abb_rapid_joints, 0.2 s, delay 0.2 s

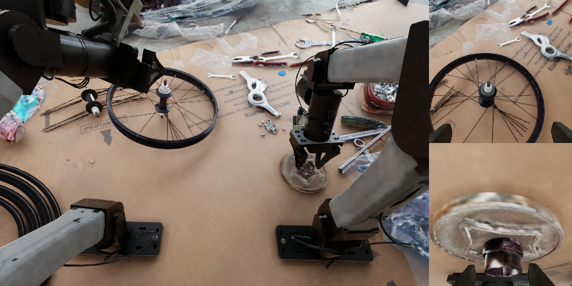R joints 3 97 55 -72 1 -2, 178 -224 40, -39 -4 -92, 9 -100 1, 49. L joints -5 55 62 -49 15 13, 275 160 264, 69 -32 -65, -42 -91 -1, 91. Camera -83 5 549, 53 2 -85, 2 -100 -1
T_ROB_R: MoveAbsJ [2.8,96.8,55.1,-71.5,1.1,-2.1], vmax, fine, tool0;
T_ROB_R: g_MoveTo 48.7;
T_ROB_L: MoveAbsJ [-5.4,54.8,61.6,-48.8,14.7,13.2], vmax, fine, tool0;
T_ROB_L: g_MoveTo 91.2;

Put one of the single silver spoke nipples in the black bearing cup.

T_ROB_R: MoveAbsJ [5.2,94.6,63.5,-68.3,0.3,-0.9], vmax, fine, tool0;
T_ROB_R: g_MoveTo 43.4;
T_ROB_L: g_MoveTo 92.2;
